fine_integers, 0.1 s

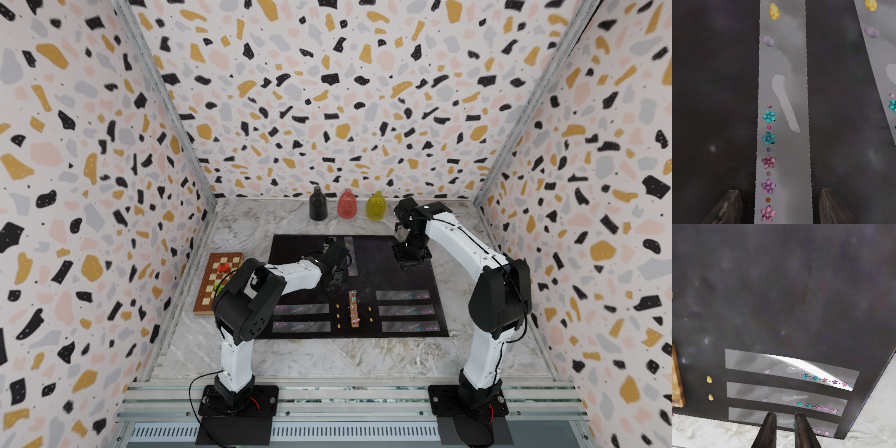R 343 -167 127, 1 5 -100, 18 -98 -5, 13. L 386 77 24, 56 -4 -83, -9 -100 -1, 45. Camera -122 60 878, 65 -1 -76, 0 -100 1
34258,-16681,12748,-30805,-2751,-211,1289,38608,7723,2411,29865,-1386,9243,4532

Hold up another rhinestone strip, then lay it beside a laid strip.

34257,-16682,12750,-30805,-2751,-211,1248,38548,7546,2242,29848,-1449,9091,4562
